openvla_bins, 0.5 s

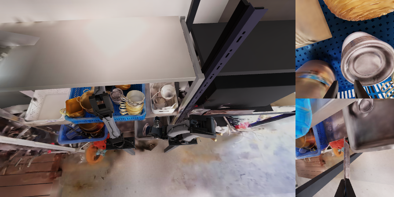R 11 250 1000, -43 9 90, 86 35 38, 2. L -294 -64 990, 2 43 90, 97 20 -12, 26. Camera 1003, 0 -46 -89

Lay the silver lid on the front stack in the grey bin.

120 135 172 139 152 152 0 128 128 129 128 128 128 72
